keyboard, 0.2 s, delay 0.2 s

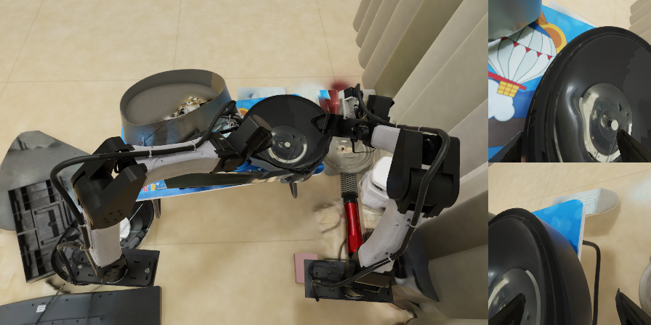R 263 775 546, -54 58 61, 83 50 26, 84. L 28 740 457, 23 70 67, 88 -45 17, 84. Camera 824, 1 89 46, 100 -1 0

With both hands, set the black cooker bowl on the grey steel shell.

L> f1 s1
